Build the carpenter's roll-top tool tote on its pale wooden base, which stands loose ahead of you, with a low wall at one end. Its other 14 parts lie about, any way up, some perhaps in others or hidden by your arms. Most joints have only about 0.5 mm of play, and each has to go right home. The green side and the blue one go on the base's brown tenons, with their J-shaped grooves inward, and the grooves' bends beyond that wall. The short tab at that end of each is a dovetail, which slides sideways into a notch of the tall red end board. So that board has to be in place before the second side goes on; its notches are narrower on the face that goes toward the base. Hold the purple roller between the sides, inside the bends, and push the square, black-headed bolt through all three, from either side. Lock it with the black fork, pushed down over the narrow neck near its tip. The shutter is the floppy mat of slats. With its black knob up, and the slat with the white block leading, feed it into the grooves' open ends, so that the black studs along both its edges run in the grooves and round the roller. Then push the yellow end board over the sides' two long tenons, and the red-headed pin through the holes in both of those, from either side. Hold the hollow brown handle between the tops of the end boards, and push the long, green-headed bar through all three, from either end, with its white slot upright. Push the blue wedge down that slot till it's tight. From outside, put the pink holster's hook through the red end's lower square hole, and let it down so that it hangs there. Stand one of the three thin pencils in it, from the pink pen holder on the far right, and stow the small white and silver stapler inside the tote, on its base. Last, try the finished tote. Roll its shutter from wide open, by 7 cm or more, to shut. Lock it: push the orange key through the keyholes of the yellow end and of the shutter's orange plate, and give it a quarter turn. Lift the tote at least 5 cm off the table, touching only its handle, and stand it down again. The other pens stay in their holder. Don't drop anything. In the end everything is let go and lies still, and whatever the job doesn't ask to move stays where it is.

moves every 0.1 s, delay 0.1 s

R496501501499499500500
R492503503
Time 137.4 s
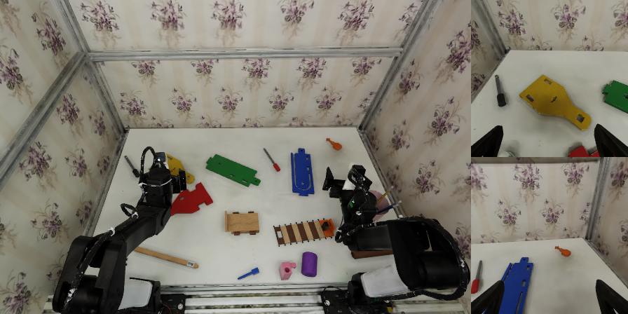C550 R596673389510502599600500490095 L441678390482538591598507517095

R488503504498498499500
R487503505498498499500
R489500506499498499500
R489498507499499499500
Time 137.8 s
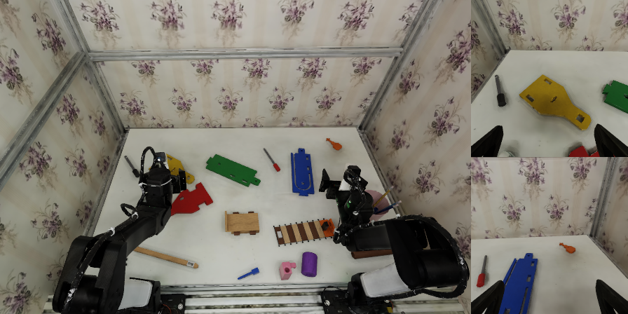C550 R592675389507505600600500493095 L441678390482538591598507517095

R489497508499499499500
R488497508499498498500
R489497507
R489498507498498498500
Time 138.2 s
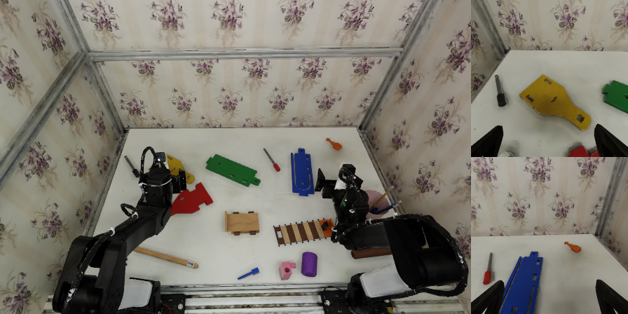C550 R588676390504507600600499496095 L441678390482538591598507517095

R488498507498498498500
R488498508498498498500
R488497507499498497500
R488497507499498497500
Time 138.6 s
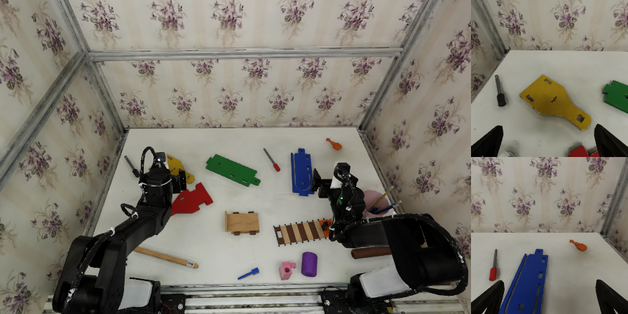C550 R584676391501510600600498499095 L441678390482538591598507517095

R488498507498498497500
R487498508498498497500
R483498509497497497500
R481499509497496496500
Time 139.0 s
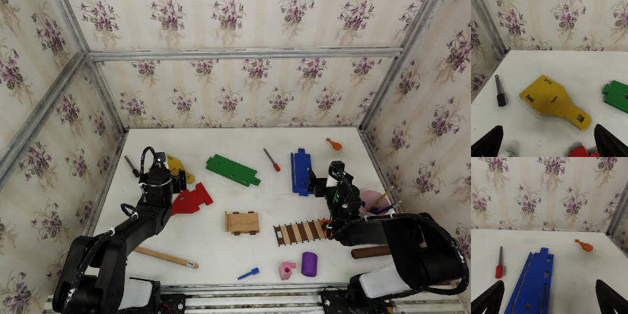C550 R580677392498512599600496502095 L441678390482538591598507517095

R473500512494494495500
R467502513492492494500
R460503515490490493500
R458507515489489492500
